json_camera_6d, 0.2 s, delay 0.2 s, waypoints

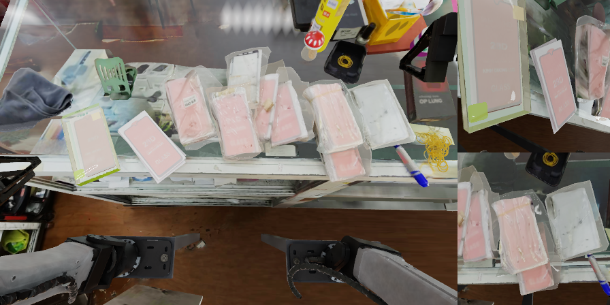R 280 -114 299, 1 -18 98, 100 4 -1, 93. L -373 30 433, 45 -37 81, 68 -44 -58, 55. Camera 558, -1 -31 -95
{"right": {"position": [0.280, -0.114, 0.299], "rotation": [0.035, -0.982, -0.183, 0.999, 0.037, -0.007], "gripper": 0.093}, "left": {"position": [-0.373, 0.030, 0.433], "rotation": [-0.575, -0.816, -0.055, 0.681, -0.441, -0.585], "gripper": 0.055}}

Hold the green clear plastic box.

{"right": {"position": [0.280, -0.114, 0.299], "rotation": [0.035, -0.982, -0.183, 0.999, 0.037, -0.007], "gripper": 0.093}, "left": {"position": [-0.374, 0.068, 0.465], "rotation": [-0.762, -0.647, -0.023, 0.398, -0.439, -0.805], "gripper": 0.055}}
